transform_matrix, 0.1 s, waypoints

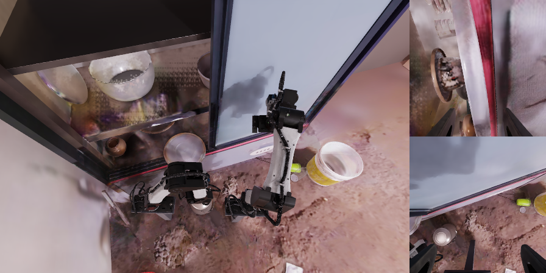R 272 -275 760, 49 -2 -87, -1 -100 1, 94. L 191 86 453, 94 28 -18, -21 6 -98, 52. Camera -173 -33 1393, 52 2 -85, 3 -100 0
right matrix: 0.869 -0.008 0.494 0.272 0.000 -1.000 -0.015 -0.275 0.494 0.013 -0.869 0.760; gripper: 0.094
left matrix: 0.266 -0.211 0.941 0.191 -0.957 0.063 0.284 0.086 -0.120 -0.975 -0.185 0.453; gripper: 0.052

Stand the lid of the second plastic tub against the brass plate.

right matrix: 0.869 -0.008 0.495 0.272 0.000 -1.000 -0.015 -0.275 0.495 0.013 -0.869 0.760
left matrix: 0.252 -0.177 0.951 0.198 -0.967 -0.028 0.252 0.072 -0.018 -0.984 -0.178 0.456; gripper: 0.051
